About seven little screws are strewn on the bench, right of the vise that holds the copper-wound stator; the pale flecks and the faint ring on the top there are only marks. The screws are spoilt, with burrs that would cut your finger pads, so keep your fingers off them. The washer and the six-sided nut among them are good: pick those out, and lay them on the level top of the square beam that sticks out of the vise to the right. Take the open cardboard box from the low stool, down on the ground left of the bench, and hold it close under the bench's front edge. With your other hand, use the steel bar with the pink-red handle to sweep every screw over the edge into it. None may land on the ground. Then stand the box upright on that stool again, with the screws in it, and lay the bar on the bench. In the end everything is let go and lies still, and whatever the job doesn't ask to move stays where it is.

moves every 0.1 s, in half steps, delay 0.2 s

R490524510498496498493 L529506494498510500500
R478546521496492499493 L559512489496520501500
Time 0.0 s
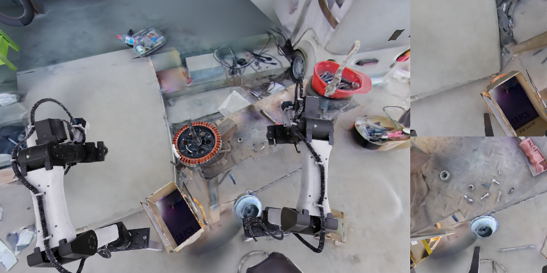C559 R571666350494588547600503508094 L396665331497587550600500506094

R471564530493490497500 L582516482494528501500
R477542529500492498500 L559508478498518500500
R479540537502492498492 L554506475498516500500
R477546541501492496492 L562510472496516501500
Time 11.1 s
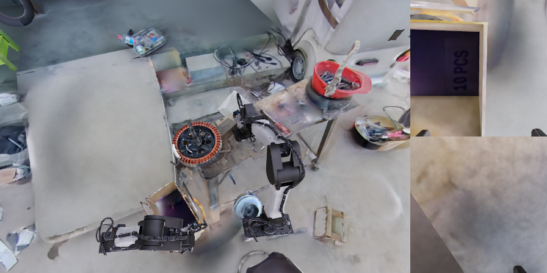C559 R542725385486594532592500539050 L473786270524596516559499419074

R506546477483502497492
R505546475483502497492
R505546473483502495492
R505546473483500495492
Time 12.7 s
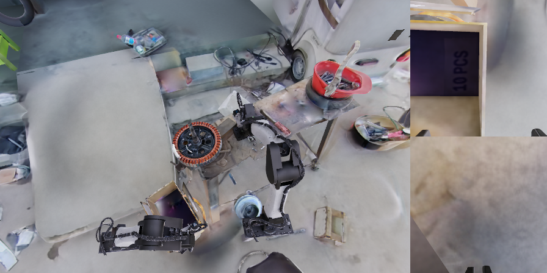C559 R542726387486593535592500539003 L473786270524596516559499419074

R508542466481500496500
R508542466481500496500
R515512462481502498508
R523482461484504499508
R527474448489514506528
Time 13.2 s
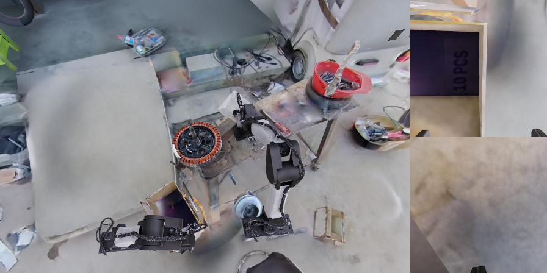C559 R542726387486593535592500539000 L473786270524596516559499419074

R524466436496522513524
R524458426503528518536
R522440443517532523524
R508422486525524522513
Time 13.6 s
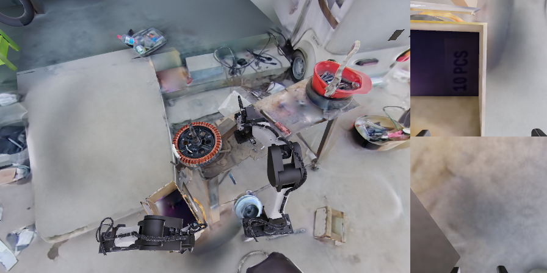C559 R545729377487595528595503532039 L473786270524596516559499419074

R498420521530516519500
R495430540527510515500
R494440534523506512500
R496442531523504512500
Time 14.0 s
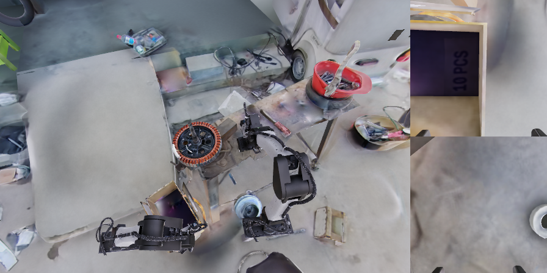C559 R546726371486594530597506523051 L473786270524596516559499419074

R496442531523504512500
R497446529520502510500
R496458523516500507500
R497474515509500504500
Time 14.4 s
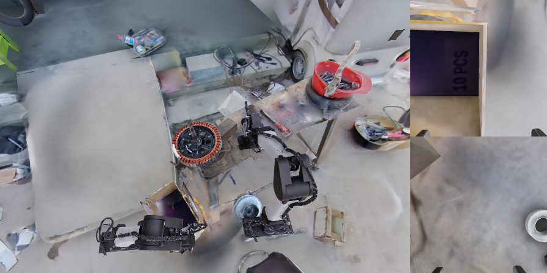C559 R546723373484592536597509522051 L473786270524596516559499419074

R496488511
R500490508
R500492508
R501494504
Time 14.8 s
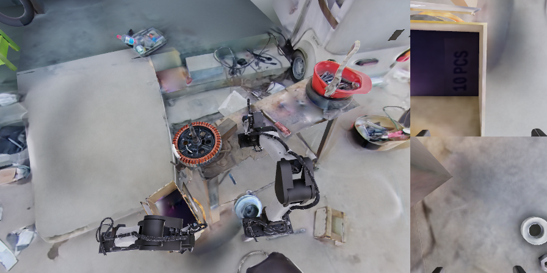C559 R546720375482590539597510522051 L473786270524596516559499419074

hold
hold
hold
R514506508497496494500
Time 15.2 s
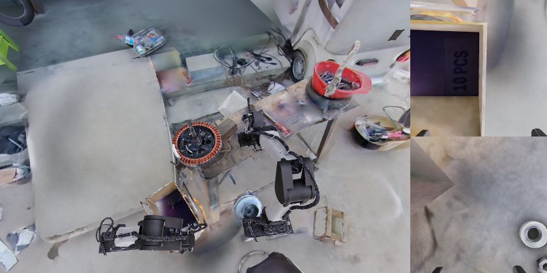C559 R546719375482590540597510522051 L473786270524596516559499419074

R528512517492490489500
R537520525487486484500
R542542518476482482500
R542564504468480480500
R542566494465478478500
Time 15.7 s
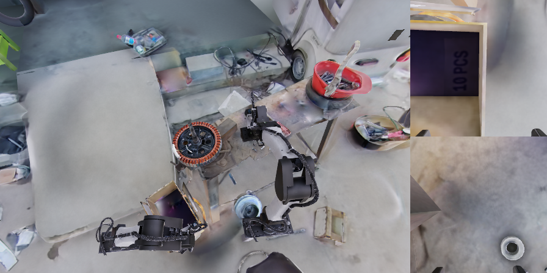C559 R550715383484589543597506524051 L473786270524596516559499419074

R530556486470482483500
R522558479475486485500
R517562474477488488500
R516564477477492488500
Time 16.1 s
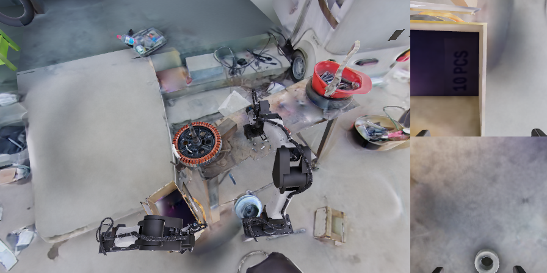C559 R555718386486592536595503531051 L473786270524596516559499419074

R514564477480494490500
R510562478482496491500
R510560478484496491500
R508564478484496493500
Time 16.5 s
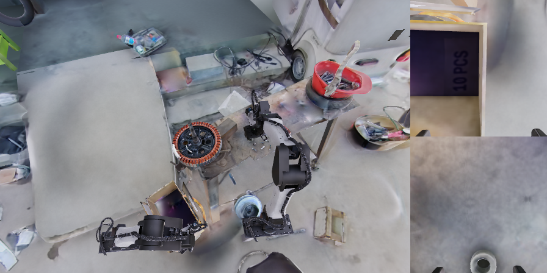C559 R555721386486593533594502533051 L473786270524596516559499419074

R508570478484496493500
R510570476482496493500
R510568476482498491500
R510560476484498491500
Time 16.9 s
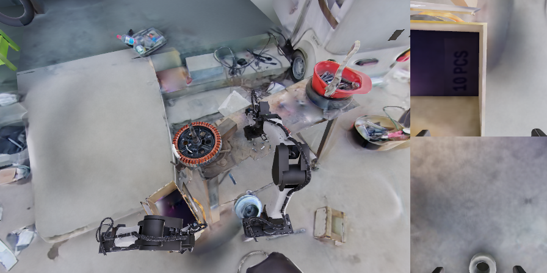C559 R555723386486593533594502533051 L473786270524596516559499419074

R510558476484498493500
R509556474484498493500
R507556474482498493500
R508548476484498493500
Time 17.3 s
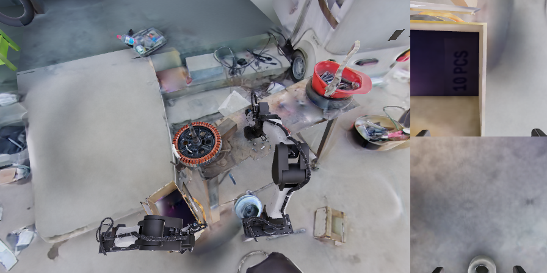C559 R555724386486594533594502533051 L473786270524596516559499419074

R505530485491498496500
R502512489
hold
hold
